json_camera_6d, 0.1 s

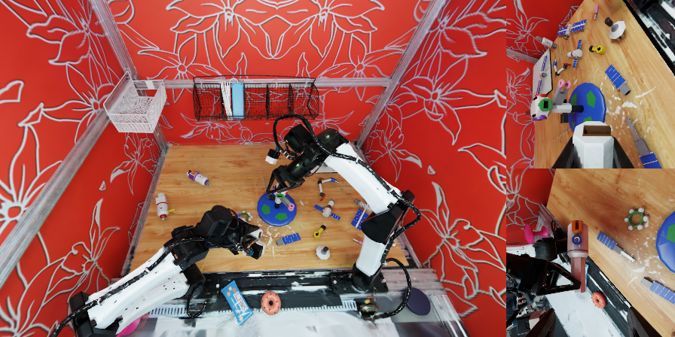R 73 73 688, -62 65 44, 60 4 80, 65. L 5 216 690, 76 10 64, -21 97 10, 31. Camera 863, 1 -64 -77
{"right": {"position": [0.073, 0.073, 0.688], "rotation": [-0.500, -0.761, 0.412, 0.600, 0.039, 0.799], "gripper": 0.065}, "left": {"position": [0.005, 0.216, 0.690], "rotation": [0.613, 0.209, -0.762, -0.213, 0.972, 0.096], "gripper": 0.031}}

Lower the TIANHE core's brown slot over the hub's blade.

{"right": {"position": [0.085, 0.074, 0.666], "rotation": [-0.426, -0.728, 0.537, 0.625, 0.192, 0.756], "gripper": 0.064}, "left": {"position": [0.043, 0.181, 0.637], "rotation": [0.433, 0.315, -0.845, -0.166, 0.949, 0.269], "gripper": 0.000}}
